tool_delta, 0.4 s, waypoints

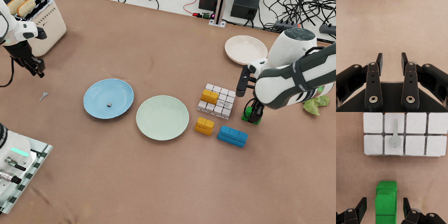R 321 683 437, -1 100 -2, 39 2 92, 62. L -537 661 620, 0 100 0, 94 0 -34, 35. Camera 719, 0 84 55, 100 0 0

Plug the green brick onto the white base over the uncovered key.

R499503500497499499501 L500500500500500500499
